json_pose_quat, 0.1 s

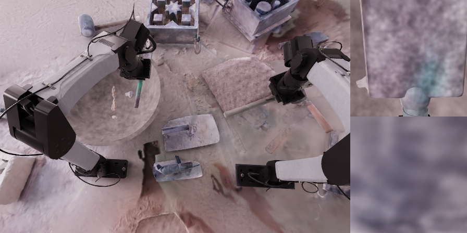R 285 -338 138, 2 -18 -98, -93 -37 5, 21. L 350 171 148, 23 -3 -97, -4 -100 2, 15. Camera 19 12 762, 27 3 -96, 5 -100 -2
{"right": {"position": [0.285, -0.338, 0.138], "rotation": [0.067, 0.825, -0.557, 0.058], "gripper": 0.021}, "left": {"position": [0.350, 0.171, 0.148], "rotation": [0.013, 0.993, -0.020, 0.115], "gripper": 0.015}}

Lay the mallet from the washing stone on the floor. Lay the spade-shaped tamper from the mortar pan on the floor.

{"right": {"position": [0.246, -0.351, 0.137], "rotation": [0.074, 0.806, -0.585, 0.054], "gripper": 0.000}, "left": {"position": [0.362, 0.141, 0.147], "rotation": [-0.014, 0.992, 0.029, 0.123], "gripper": 0.000}}
